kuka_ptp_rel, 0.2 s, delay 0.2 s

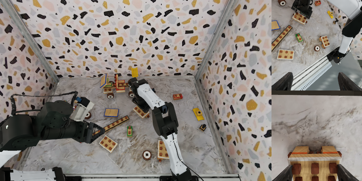R joints 25 134 120 -75 8 73, 426 -129 65, 9 -12 -99, -74 -67 1, 77. L joints -59 69 99 -76 2 -38, 136 64 368, 35 -61 -71, -45 -77 44, 77. Camera -118 -107 907, 63 2 -77, 0 -100 -3

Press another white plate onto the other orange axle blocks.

R: PTP_REL {A1 -0.11, A2 0.01, A3 0.44, A4 -0.14, A5 0.30, A6 -0.11}
R: GRIP(89.1)
L: GRIP(77.9)
